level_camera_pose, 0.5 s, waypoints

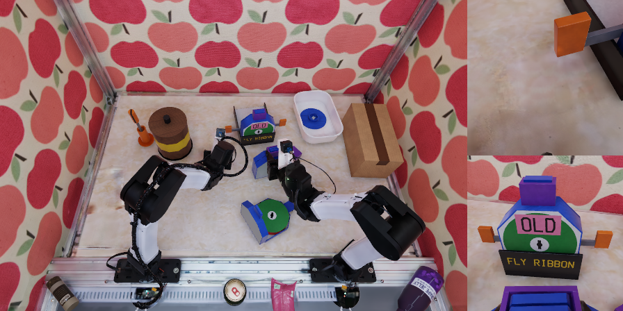R 150 817 500, -26 23 94, 96 3 26, 46. L -42 911 564, 5 58 81, 99 5 -10, 0. Camera 963, 1 86 51, 100 -1 0
R537704375474523594596503526046 L489728391505558581599505490000

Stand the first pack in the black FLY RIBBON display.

R544704376484519597599501516000 L493719395509550586599500489000
